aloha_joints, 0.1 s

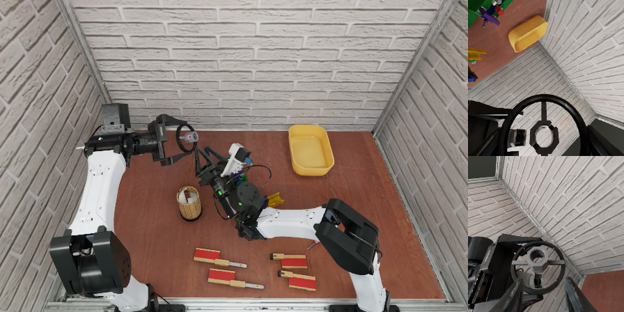R joints 60 118 75 67 26 33, 354 152 329, 79 50 35, 59 -48 -65, 45. L joints 8 89 89 -44 62 -98, 388 206 346, 45 -83 -34, 77 17 61, 80. Camera -131 70 901, 63 0 -77, 0 -100 0
[0.131, 1.546, 1.545, -0.775, 1.080, -1.710, 0.86, 1.047, 2.060, 1.313, 1.162, 0.445, 0.573, 0.48]

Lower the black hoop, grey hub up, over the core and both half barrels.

[0.131, 1.546, 1.545, -0.775, 1.080, -1.710, 0.42, 1.044, 2.046, 1.338, 1.110, 0.408, 0.586, 0.50]
